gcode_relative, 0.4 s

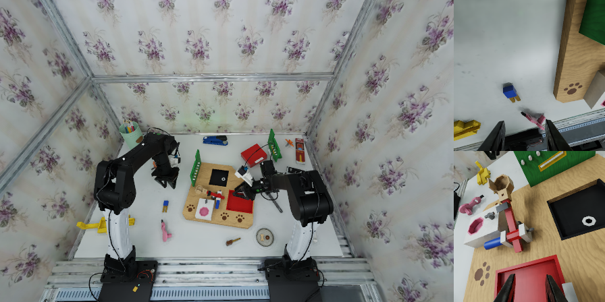R 314 -108 62, 6 86 -50, 87 -30 -40, 30. L 324 196 102, -28 -6 -96, -23 -96 13, 41. Camera -127 -60 887, 64 -1 -77, -1 -100 0

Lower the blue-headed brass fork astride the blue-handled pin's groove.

T1 G91 G1 X0.0 Y0.0 Z0.0 A0.0 B0.0 C0.0 S29.7
T2 G91 G1 X-9.6 Y5.9 Z-29.0 A2.0 B0.8 C4.0 S40.9
